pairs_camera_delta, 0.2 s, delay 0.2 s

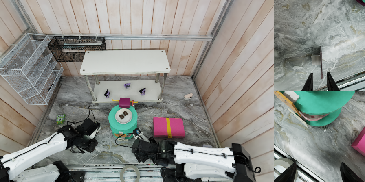R 27 296 750, -30 18 94, 81 -47 35, 77. L -256 305 800, 7 49 87, 91 33 -26, 23. Camera 882, 1 -63 -78

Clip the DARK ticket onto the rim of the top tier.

R: position x=+28 y=-53 z=-7 rotation rx=-1.3 ry=-0.6 rz=+4.7 grip=+1 | L: grip=+1
